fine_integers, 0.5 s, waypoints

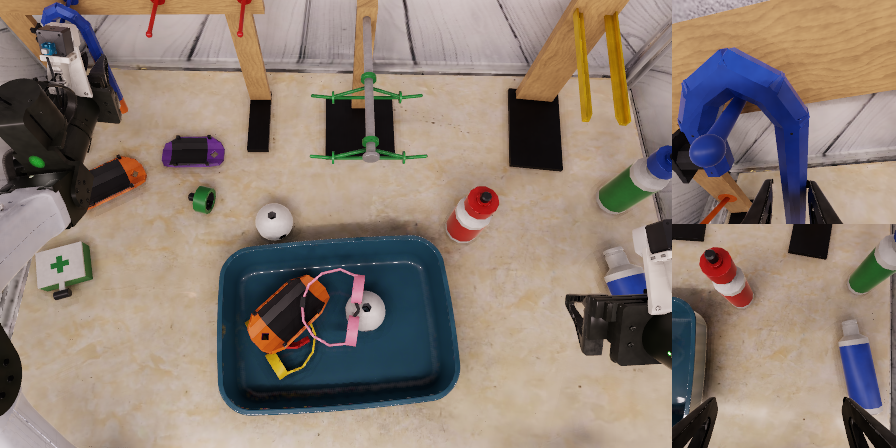R 255 -332 218, 53 6 -85, 7 -100 -2, 93. L 608 375 195, 99 4 -17, 1 -98 -17, 28. Camera 154 -4 754, 34 1 -94, 2 -100 0
25538,-33239,21830,-29772,-1006,-8530,9320,60763,37490,19468,-22946,1595,-19298,2778

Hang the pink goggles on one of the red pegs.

25544,-33230,21849,-29773,-1003,-8530,9320,55573,36214,21328,-23295,2005,-19006,4074
